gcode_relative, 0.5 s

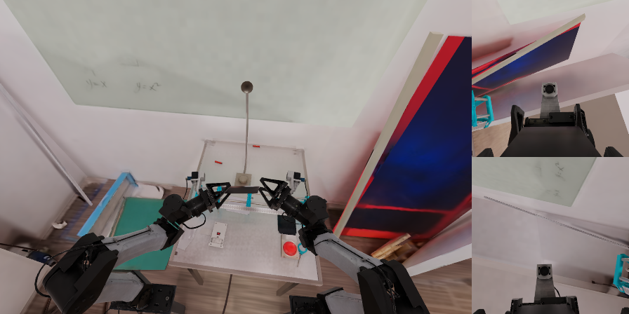R 330 -83 274, 56 83 9, 22 -4 -97, 94. L 305 41 274, 54 -83 13, -24 -1 97, 78. Camera -64 -4 883, 65 3 -76, 7 -100 2

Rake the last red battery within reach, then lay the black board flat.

T1 G91 G1 X0.0 Y0.9 Z2.7 A0.0 B0.0 C0.0 S94.6
T2 G91 G1 X0.4 Y0.3 Z0.1 A0.0 B-0.1 C0.2 S64.6
